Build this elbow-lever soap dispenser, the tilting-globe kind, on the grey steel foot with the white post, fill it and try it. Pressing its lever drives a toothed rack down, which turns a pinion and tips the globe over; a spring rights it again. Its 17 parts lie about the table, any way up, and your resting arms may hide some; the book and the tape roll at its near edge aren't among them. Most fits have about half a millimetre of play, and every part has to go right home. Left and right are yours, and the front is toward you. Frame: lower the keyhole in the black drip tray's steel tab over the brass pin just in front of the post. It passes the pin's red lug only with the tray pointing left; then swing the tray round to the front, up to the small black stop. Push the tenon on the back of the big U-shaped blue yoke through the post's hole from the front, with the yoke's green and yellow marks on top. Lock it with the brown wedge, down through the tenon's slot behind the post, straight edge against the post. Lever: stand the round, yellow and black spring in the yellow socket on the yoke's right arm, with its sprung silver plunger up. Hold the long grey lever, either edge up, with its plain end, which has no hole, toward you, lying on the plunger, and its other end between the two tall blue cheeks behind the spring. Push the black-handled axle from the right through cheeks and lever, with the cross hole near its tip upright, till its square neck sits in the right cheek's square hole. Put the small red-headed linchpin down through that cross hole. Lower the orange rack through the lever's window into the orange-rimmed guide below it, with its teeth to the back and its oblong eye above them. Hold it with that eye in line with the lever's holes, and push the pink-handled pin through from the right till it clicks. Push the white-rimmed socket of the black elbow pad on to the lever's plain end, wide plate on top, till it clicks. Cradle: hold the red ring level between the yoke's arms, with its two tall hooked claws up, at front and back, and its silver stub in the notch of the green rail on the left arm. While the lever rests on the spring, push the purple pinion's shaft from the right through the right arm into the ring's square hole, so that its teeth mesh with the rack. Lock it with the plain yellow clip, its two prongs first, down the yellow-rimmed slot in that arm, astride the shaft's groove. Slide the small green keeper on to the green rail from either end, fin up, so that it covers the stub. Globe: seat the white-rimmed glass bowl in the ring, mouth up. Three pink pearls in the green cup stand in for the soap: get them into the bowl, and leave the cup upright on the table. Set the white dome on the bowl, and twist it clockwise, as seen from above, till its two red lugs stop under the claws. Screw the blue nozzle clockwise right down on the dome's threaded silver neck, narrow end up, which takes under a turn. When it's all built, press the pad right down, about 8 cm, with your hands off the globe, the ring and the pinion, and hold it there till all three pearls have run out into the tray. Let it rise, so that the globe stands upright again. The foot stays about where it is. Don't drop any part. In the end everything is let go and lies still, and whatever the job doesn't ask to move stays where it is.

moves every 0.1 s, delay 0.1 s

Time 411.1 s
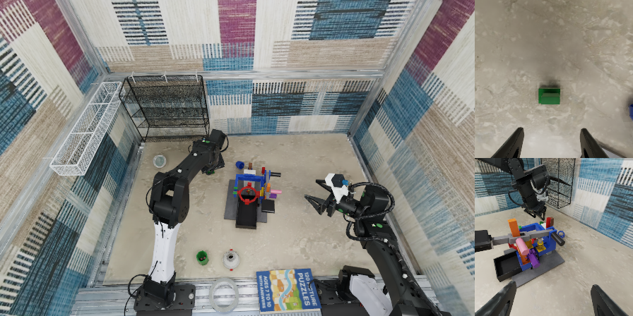C552 R560674352426519564566501575073 L466714403487592537593499536054

L501497501
L501498501
hold
hold
hold
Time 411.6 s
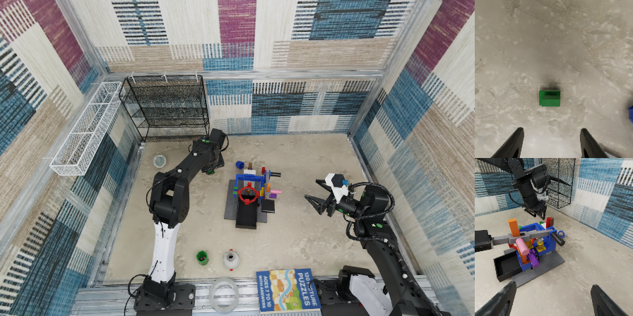C552 R560674352426519564566501575073 L465714404487592538593499536054

hold
L499508502498500499500
L497516505495500499500
L496523508493500498500
L495525506492500498500
L497521500492501498500
L500512496494501498500
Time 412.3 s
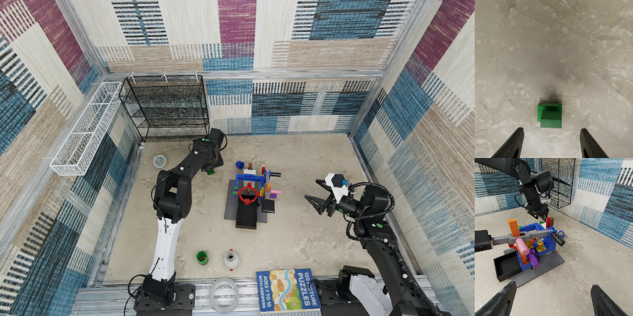C552 R560674352426519564566501575073 L463721408486593533593501538054

L503504495496502498500
L503505496497502498500
L502509498498502498500
L502512499498501498500
L502511499
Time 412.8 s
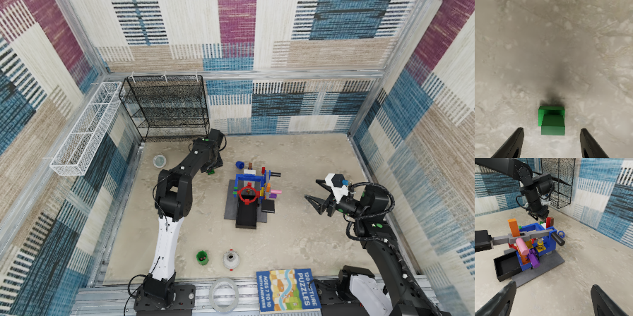C552 R560674352426519564566501575073 L463721408487594532593501537054

L501513499497501499500
L501513499498501498500
L501513500
L501511501
L501510499
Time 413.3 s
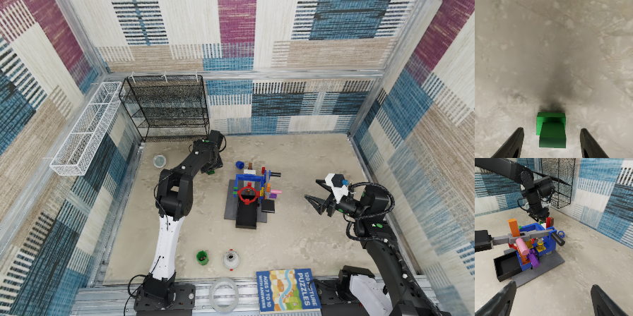C552 R560674352426519564566501575073 L463724409487594532593500538054

L502510497497501499500
L502510495497501499500
L502508495497501499500
L502505496
L503505496
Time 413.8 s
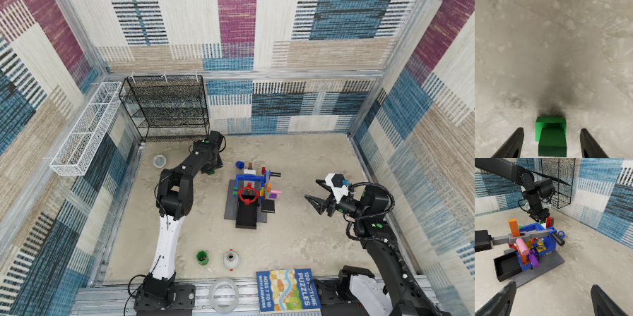C552 R560674352426519564566501575073 L462726409487594532593501538054

L502504496
L502504496
L501503497
L500503497
L500503497
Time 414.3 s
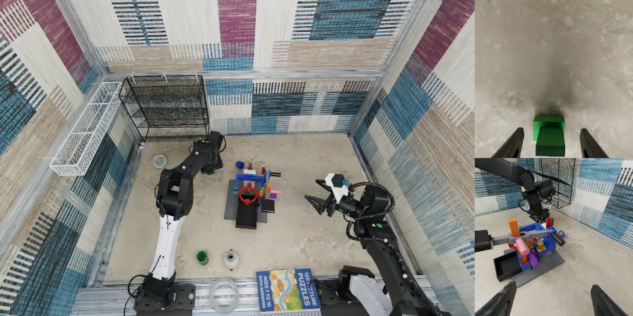C552 R560674352426519564566501575073 L463726409488594531593500537054

L500501498
hold
hold
L500501499500500500460
L500501499500500500460
L500501499500500500465
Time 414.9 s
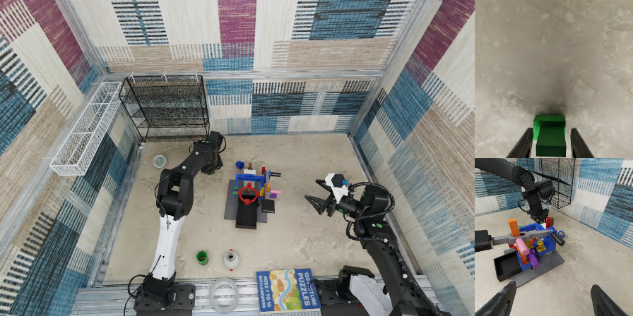C552 R560674352426519564566501575073 L463727408488595530593500537030

L500501499500500500477
L500501499500500500477
L500501499500500500477
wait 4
L500493500
L500485500
L500477500
L501469500500501500490
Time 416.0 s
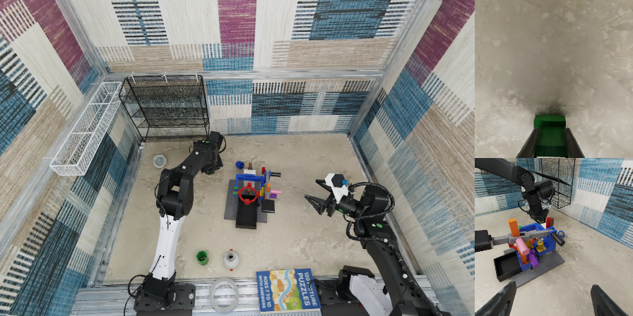C552 R560674352426519564566501575073 L463726407487595528593501537024

L504461499501504500490
L507458495501508500490
L510455485500513500490
L513447480500516499490
L516435475502521499490
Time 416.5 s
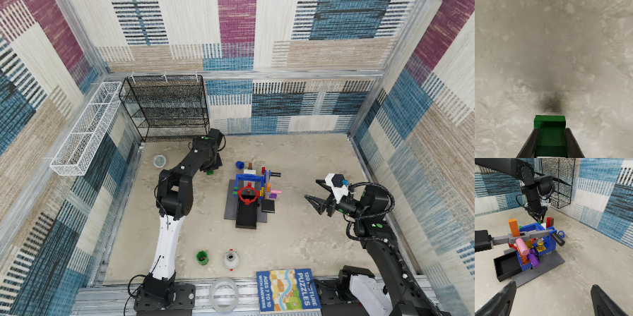C552 R560674352426519564566501575073 L463720404488596524596504529023

L520433469502524499490
L520439462500527499490
L518447460499528499490
L515453458498528500490
L514456457499528500490
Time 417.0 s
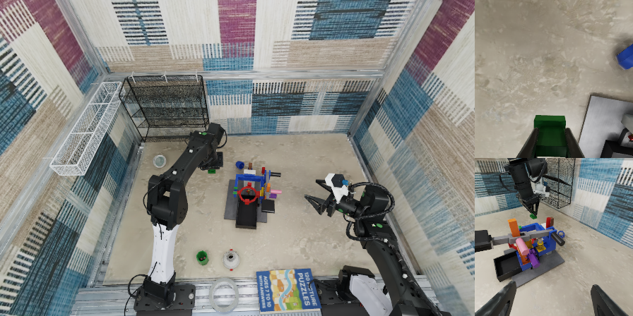C552 R560674352426519564566501575073 L469702391497597524600504499023

L514458457500528499490
L514460457500529499490
L514463459501529498490
L514466461501529498490
L513471461501529498490
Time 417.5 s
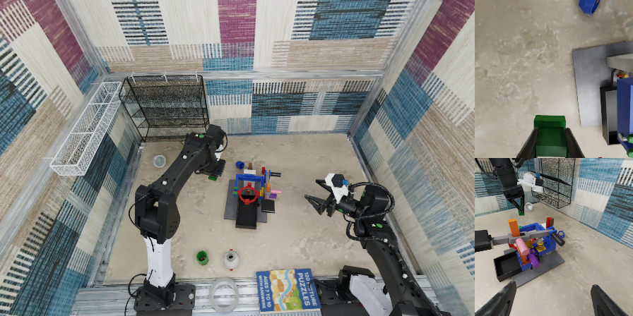C552 R560674352426519564566501575073 L472693377503598520595504469023

L514473463501529498490
L514477464501529497490
L514478466502529497490
L514481468502529496490
L515482470503529496490
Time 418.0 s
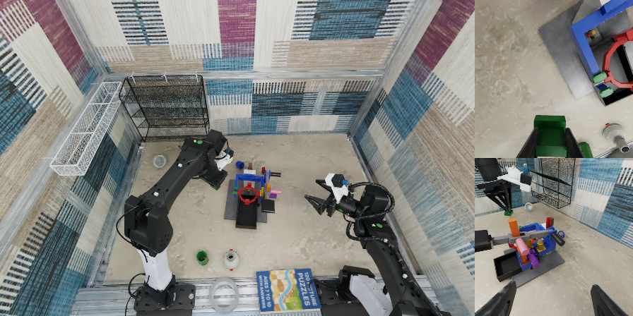C552 R560674352426519564566501575073 L476689364510598515579501439023

L516485472503528495490
L517487473503529495490
L518488475503529495490
L519489478504529494490
L519491479504529494490
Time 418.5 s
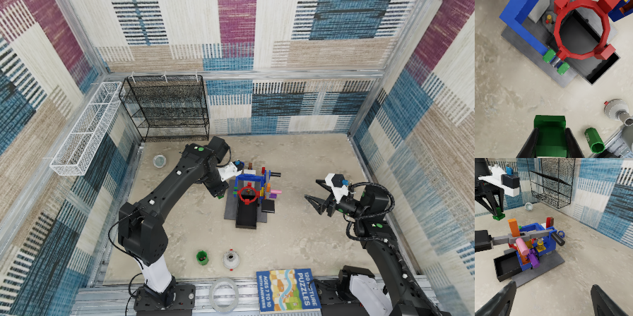C552 R560674352426519564566501575073 L481689354517598508551499414023

L520492480504529493490
L521492483505529492490
L521492484505529491490
L521492485506528491490
L522493486506528490490
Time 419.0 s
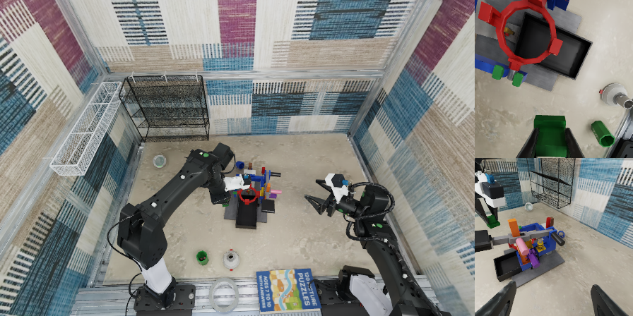C552 R560674352426519564566501575073 L485692348522598502523497403023

L522496494506526490490
L520497501505523490490
L518498505505518491490
L514501507503512493490
L512501509502507495490
